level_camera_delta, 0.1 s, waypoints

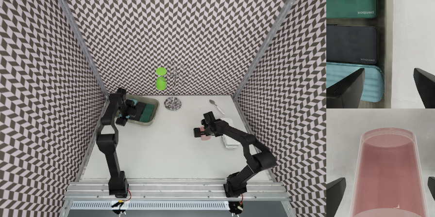R 290 838 466, -2 94 35, 100 0 7, 86. L -252 762 561, 4 98 19, -26 20 -95, 50. Camera 877, 0 77 64, 100 1 0

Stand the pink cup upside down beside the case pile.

R499500512437500496499 L500500500500501501501
